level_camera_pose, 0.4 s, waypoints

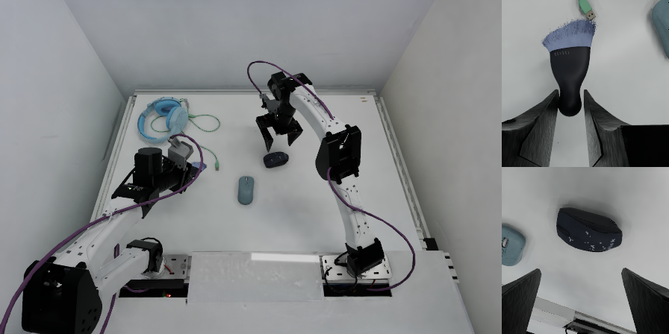R 99 758 518, -20 98 -3, 89 20 41, 88. L -212 746 379, 38 63 67, 87 1 -50, 25. Camera 856, 0 87 49, 100 0 0
R525690379480598497589520541088 L447686345538563567587501450025

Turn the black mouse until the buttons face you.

R524694377481598489585511448088 L447686345538563567587501450000
